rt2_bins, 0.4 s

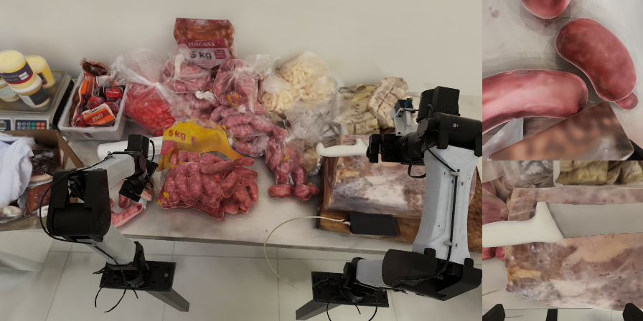R 275 -355 306, 43 0 -90, -1 -100 0, 94. L 295 373 30, 22 26 -94, 94 -30 14, 94. Camera -159 -8 914, 54 4 -84, 6 -100 0

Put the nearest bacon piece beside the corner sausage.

0 128 128 128 128 128 128 1 122 127 132 128 134 129 0
